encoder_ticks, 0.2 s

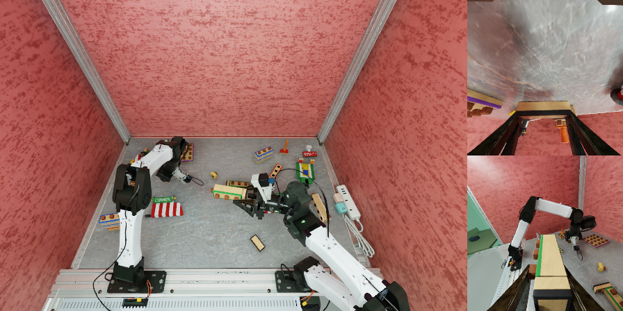R joints 26 52 32 17 -51 8, 201 -60 285, 22 98 -3, 96 -22 -17, 42. L joints -12 130 105 -63 -25 98, 450 280 41, 12 40 -91, -94 33 2, 63. Camera -122 -36 893, 63 -1 -77, -1 -100 1
2340,2639,2418,2241,1466,2137,42,1908,3527,3241,1332,1768,3162,63

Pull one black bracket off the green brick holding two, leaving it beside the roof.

2340,2639,2418,2241,1466,2137,29,1908,3527,3244,1324,1766,3161,49
